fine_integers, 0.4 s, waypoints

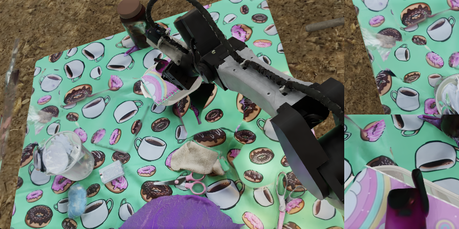R 470 85 93, 32 75 -58, 91 -41 -2, 54. L 278 449 310, 47 1 -88, -1 -100 -1, 93. Camera -1 -204 724, 45 35 -82, 17 -94 -30
46975,8502,9329,-20373,-12965,-10233,5446,27808,44873,31006,-30401,124,-7542,9320

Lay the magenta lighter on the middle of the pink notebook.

44193,1966,18142,-20346,-13014,-10315,5498,27800,44869,31005,-30403,123,-7539,9320
